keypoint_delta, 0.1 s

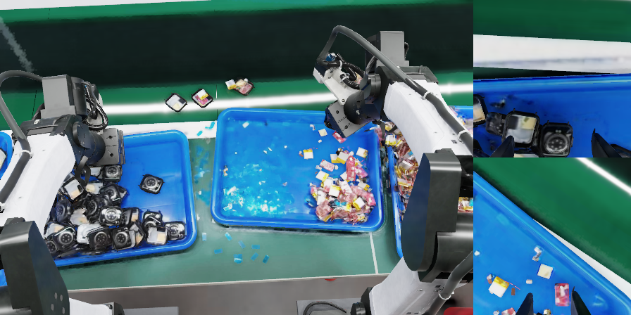R 181 758 398, -26 92 29, 81 5 58, 28. L -273 760 330, -3 94 33, 100 0 9, 60. Camera 828, -2 92 38, 100 2 0

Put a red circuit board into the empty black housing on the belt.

R528514487486496493489498504 L500500500505500500496500500
